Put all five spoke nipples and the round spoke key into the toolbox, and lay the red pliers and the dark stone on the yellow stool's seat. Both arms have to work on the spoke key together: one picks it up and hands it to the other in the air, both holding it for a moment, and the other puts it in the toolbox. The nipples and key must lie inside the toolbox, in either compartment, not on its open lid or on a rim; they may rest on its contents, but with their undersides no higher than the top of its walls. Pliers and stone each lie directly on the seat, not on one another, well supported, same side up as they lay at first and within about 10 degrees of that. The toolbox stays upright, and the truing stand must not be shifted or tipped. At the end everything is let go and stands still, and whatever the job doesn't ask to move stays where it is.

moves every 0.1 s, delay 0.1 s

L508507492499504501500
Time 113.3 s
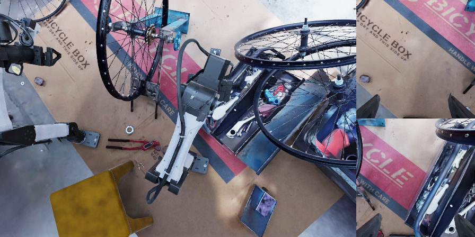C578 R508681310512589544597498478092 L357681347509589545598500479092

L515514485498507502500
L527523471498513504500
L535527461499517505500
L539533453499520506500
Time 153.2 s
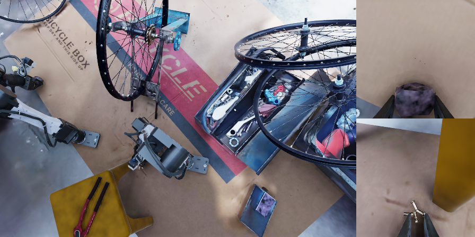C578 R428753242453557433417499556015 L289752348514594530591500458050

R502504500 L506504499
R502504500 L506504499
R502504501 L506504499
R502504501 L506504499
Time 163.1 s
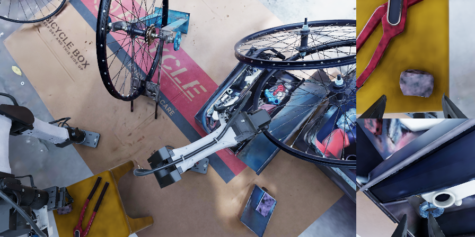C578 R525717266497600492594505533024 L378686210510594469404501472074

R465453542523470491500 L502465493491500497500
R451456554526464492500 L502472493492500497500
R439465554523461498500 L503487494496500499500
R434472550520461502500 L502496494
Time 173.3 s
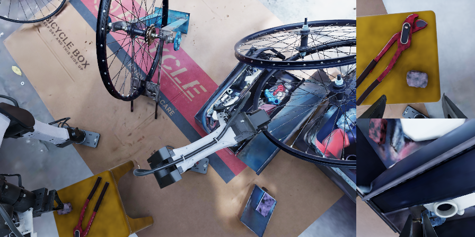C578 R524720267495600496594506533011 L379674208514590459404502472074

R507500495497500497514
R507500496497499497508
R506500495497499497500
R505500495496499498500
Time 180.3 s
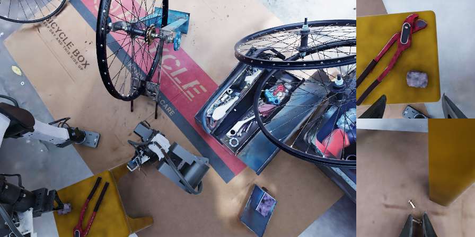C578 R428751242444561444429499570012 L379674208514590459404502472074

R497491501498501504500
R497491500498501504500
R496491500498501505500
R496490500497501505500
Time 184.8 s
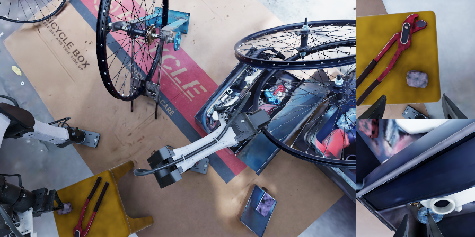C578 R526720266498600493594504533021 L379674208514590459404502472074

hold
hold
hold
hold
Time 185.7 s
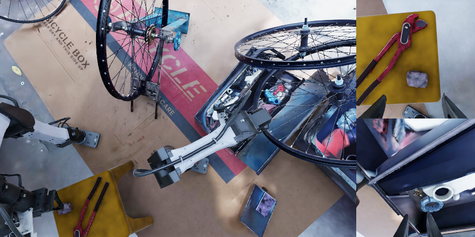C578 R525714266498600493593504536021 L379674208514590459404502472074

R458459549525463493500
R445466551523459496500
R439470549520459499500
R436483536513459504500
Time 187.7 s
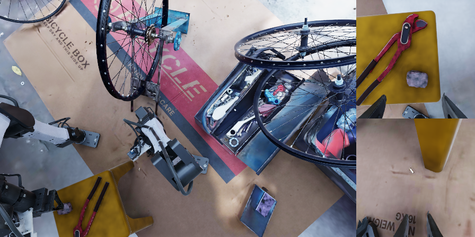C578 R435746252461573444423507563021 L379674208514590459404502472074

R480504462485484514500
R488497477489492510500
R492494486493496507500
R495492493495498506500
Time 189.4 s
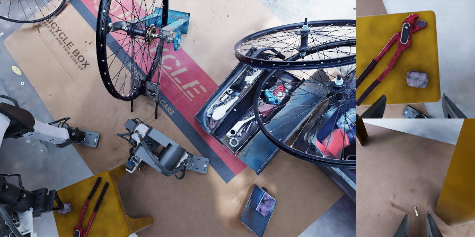C578 R427750238465558427410500543021 L379674208514590459404502472074

R501511492500496499500
R501510493500497498500
R502507496499498497500
R502504498499500497500
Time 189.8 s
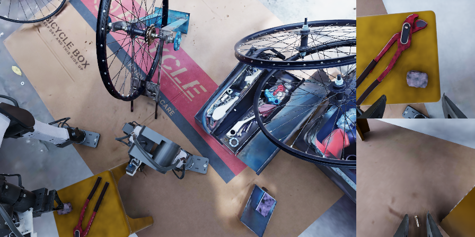C578 R426753236468558425407498538021 L379674208514590459404502472074

R502504500
R502504501
R502504501501500497495
R502504501501500498495
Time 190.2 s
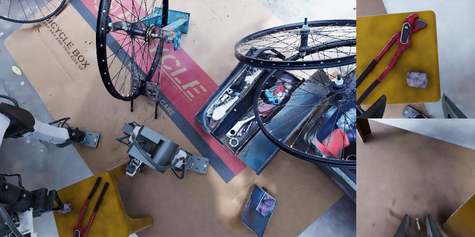C578 R426753235469557424407499537020 L379674208514590459404502472074

R502504501501500498493
R502504501502500498493
R502504502502500498494
R502504502502500498495
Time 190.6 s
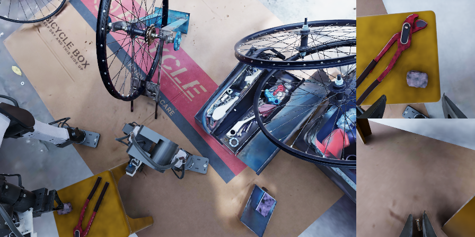C578 R426753235469556423407500538010 L379674208514590459404502472074

R503498504502502499495
R504492506502504499495
R504488508502504500495
R503484508501506501495
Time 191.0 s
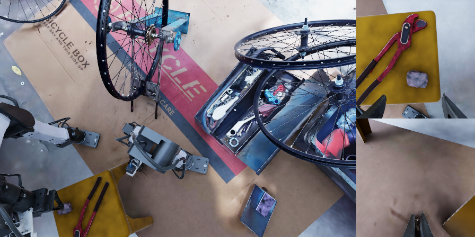C578 R427752236469558425408500538006 L379674208514590459404502472074

R499486506500505503506
R497488503499503503500
R499491500498502502500
R498492500497502502500
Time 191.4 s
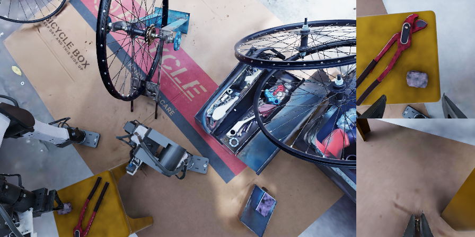C578 R428751237468561427409500541006 L379674208514590459404502472074

R497491500497502503500
R497491500497502503500
R496491499498502503500
R496493499498501503500
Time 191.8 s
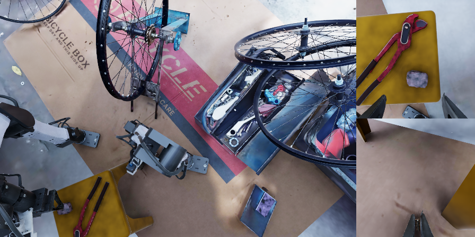C578 R428750238467561427409500541006 L379674208514590459404502472074

R497495499498501502500
R499498499
hold
hold
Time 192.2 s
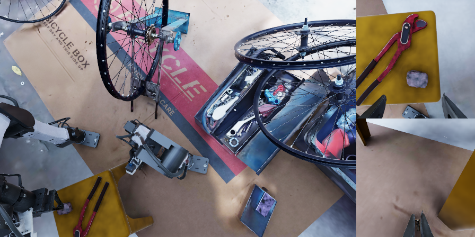C578 R427749237465559427409499542006 L379674208514590459404502472074

hold
hold
R504493507502505497500
R507484515504510494500
R515475532509518490500
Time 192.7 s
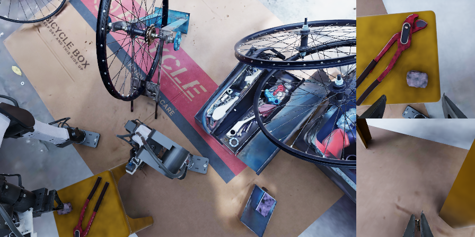C578 R429747238464558427411502545006 L379674208514590459404502472074

R521472546514524486500
R527471559518528484500
R534473565520529481500
R542475565520530479500
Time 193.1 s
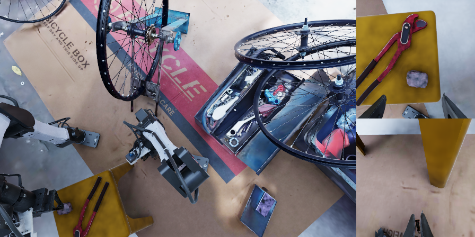C578 R437735251454569444430510571006 L379674208514590459404502472074

R548475564520530477500
R555473560518530476500
R560471557517531476500
R564469550516531476500
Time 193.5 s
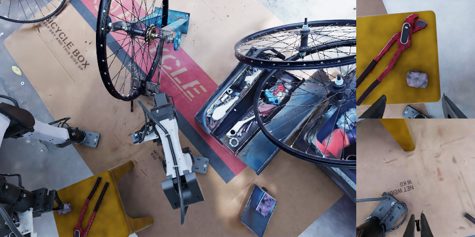C578 R452725270454585475465508593006 L379674208514590459404502472074

R567467544515532476500
R569466536513533476500
R571465530511534477500
R571466521509536479500
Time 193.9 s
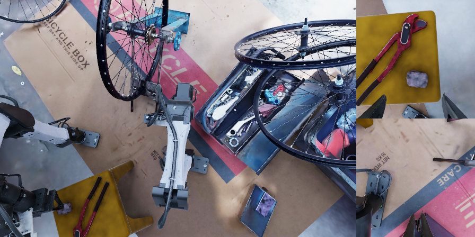C578 R472713284469595504505497600006 L379674208514590459404502472074

R571466514508537481500
R571473501504538484500
R571478492501539486500
R569493477494539490500
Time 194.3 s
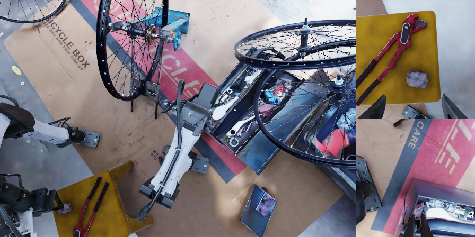C578 R495702288490597523546484587005 L379674208514590459404502472074

R568504467490538494500
R563516458484537498500
R558522454481534501500
R544531459478530503500
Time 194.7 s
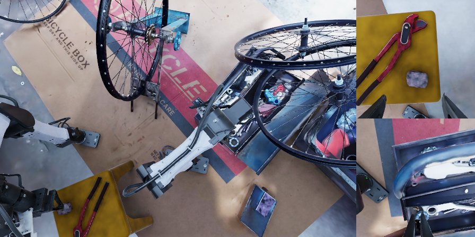C578 R516704277501599515580490559005 L379674208514590459404502472074

R534539465477528504500
R520540477483519502500
R512538484488511500500
R506523490492505499500
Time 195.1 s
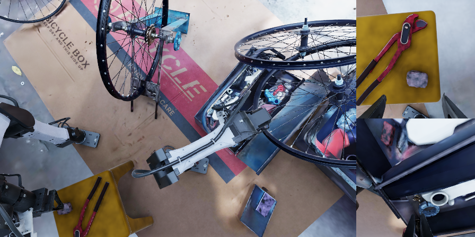C578 R525716268497600498593504536005 L379674208514590459404502472074

R504511492494502499500
R505504494495501498514
R505504495496500498513
R505504495496500498507
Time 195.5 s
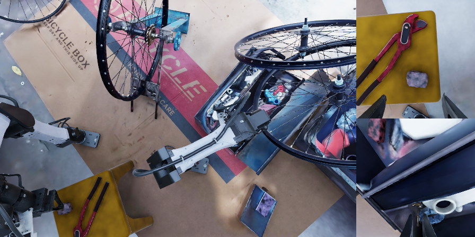C578 R525720267496600496594505533014 L379674208514590459404502472074

R505504496496500498500
R504503496497500499500
R502502497
R501502499
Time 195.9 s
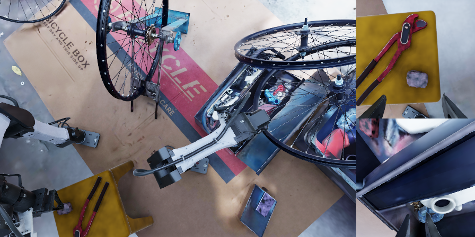C578 R526720266498600493594504533018 L379674208514590459404502472074

hold
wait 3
R500490500
R500481500
R500467498502500495500
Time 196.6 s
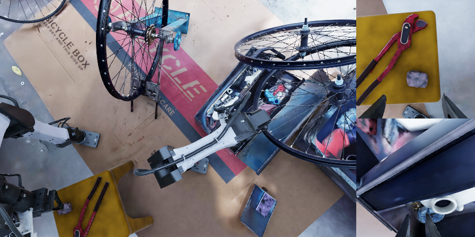C578 R526720266497600492594506533018 L379674208514590459404502472074

R501456497504500490500
R498451493507500484500
R497448490508500479500
R496455489507499481500
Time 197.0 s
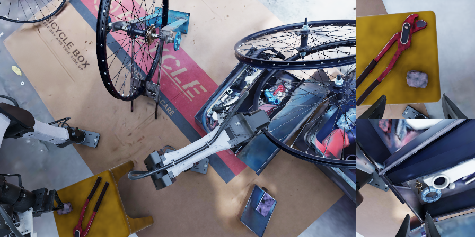C578 R525709264505600495595497532018 L379674208514590459404502472074

R496463491505498485500
R498477495503498491500
R500486498502498495500
R500490499501498497500
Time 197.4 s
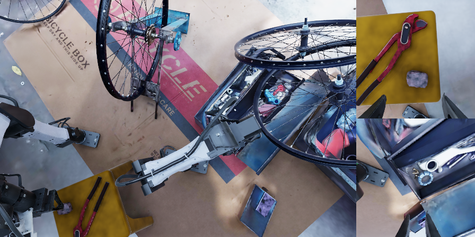C578 R523700261518598500594483531018 L379674208514590459404502472074

R500491499501498497500
R500491499501498497500
R499491499501498497500
R499492500501499497500
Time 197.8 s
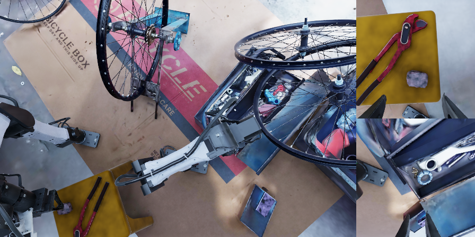C578 R524700261519598501593482531018 L379674208514590459404502472074

R499494500
R500497500
hold
hold
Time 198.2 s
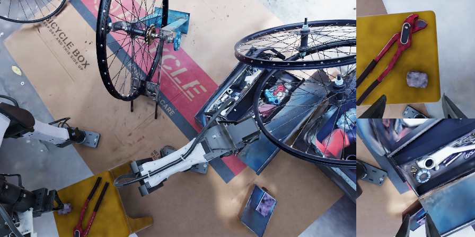C578 R523698261521598502593479532018 L379674208514590459404502472074

hold
hold
hold
hold
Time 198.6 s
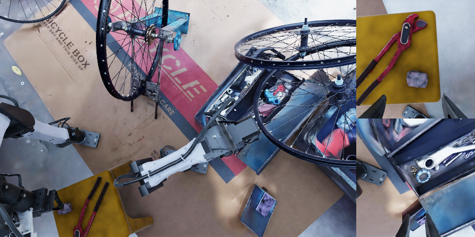C578 R523698261521598502593479532018 L379674208514590459404502472074

hold
hold
hold
hold
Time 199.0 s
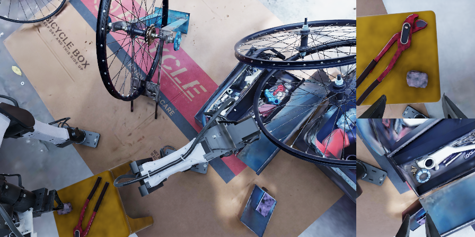C578 R523698261521598501593479532018 L379674208514590459404502472074

hold
hold
hold
hold
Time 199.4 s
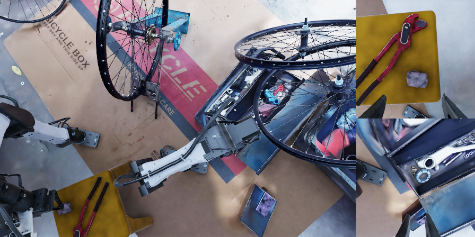C578 R523698261521598501593479532018 L379674208514590459404502472074

done
